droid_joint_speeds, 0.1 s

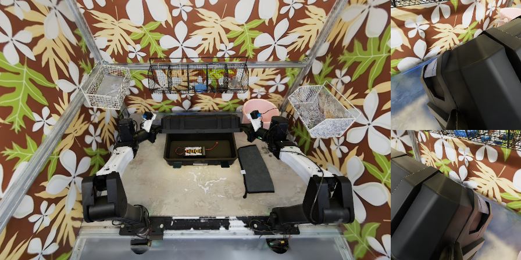R joints 1 82 53 6 -40 -15, 413 -182 240, 69 66 -32, 69 -73 -2, 0. L joints 7 85 54 5 46 15, 421 239 232, 70 -64 -32, -66 -75 6, 0. Camera -110 45 874, 62 1 -78, 0 -100 -2

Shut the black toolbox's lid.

[0.00, -0.30, -0.64, 0.38, 0.01, 0.04, 1.00, 0.06, -0.31, -0.63, 0.28, 0.03, 0.08, 1.00]
